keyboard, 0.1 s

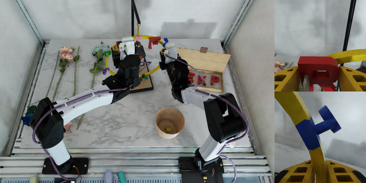R 140 716 641, -21 2 98, 96 -20 21, 11. L -56 610 567, -24 4 97, 97 3 24, 44. Camera 950, 1 87 50, 100 -1 0

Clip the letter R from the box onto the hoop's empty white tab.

R> x11 L> d1 r1 s2 z22
